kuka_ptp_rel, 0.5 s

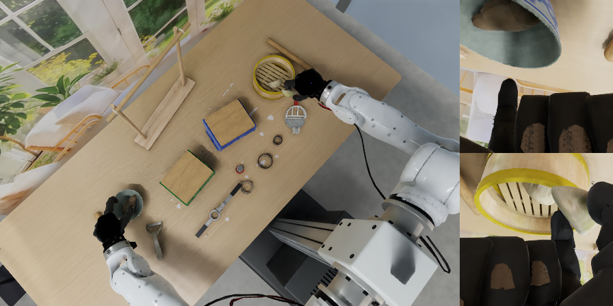R joints -120 -53 99 -110 -61 3 10, 396 -356 108, 21 44 -87, -93 35 -5, 22, tips -4 -136 176, 1 -178 181, 3 -140 115, 13 -136 104, 23 -130 90. L joints 71 -52 -73 -56 39 -20 -1, 569 352 90, 19 -75 -63, 94 33 -11, 40, tips -35 126 185, -33 188 186, -9 137 114, 2 136 103, 13 133 91. Camera 287 129 1130, 12 -16 -98, -75 -66 1

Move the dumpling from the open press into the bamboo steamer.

R: PTP_REL {A1 14.57, A2 -0.39, A3 -5.96, A4 12.49, A5 -3.87, A6 1.77, A7 -0.89}
R: GRIP(15.0)
L: GRIP(42.1)
